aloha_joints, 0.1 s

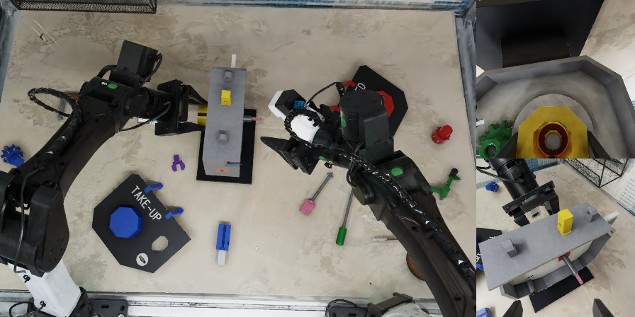R joints 22 77 63 -22 -31 -23, 329 -77 254, 44 73 -52, 86 -50 3, 57. L joints -18 110 84 -38 40 -112, 395 68 139, 13 -72 -68, 98 -1 19, 46. Camera 33 -11 1002, 30 0 -95, 3 -100 1
[-0.307, 1.921, 1.464, -0.656, 0.704, -1.951, 0.49, 0.380, 1.342, 1.100, -0.389, -0.535, -0.397, 0.61]

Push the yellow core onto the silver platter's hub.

[-0.324, 1.939, 1.487, -0.653, 0.700, -1.959, 0.00, 0.380, 1.342, 1.100, -0.389, -0.535, -0.397, 0.62]
